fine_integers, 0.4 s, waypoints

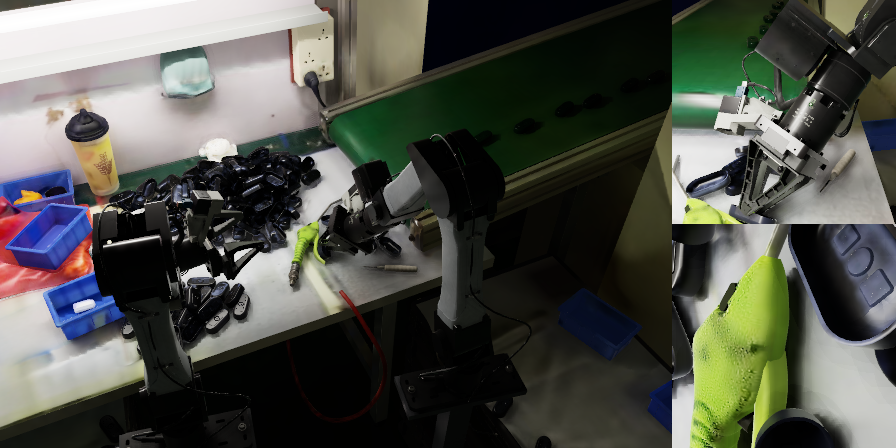R 372 -84 27, 45 55 -70, -14 -74 -66, 20. L 285 79 171, 27 -96 0, -96 -27 1, 88. Camera -576 127 935, 73 -18 -66, -24 -97 0
37155,-8381,2658,-23797,3805,-5048,1993,28545,7887,17090,14130,-10657,14009,8762

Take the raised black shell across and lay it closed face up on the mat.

37203,-8154,2830,-23710,3722,-5100,2018,28533,7900,17110,14131,-10656,14005,8774
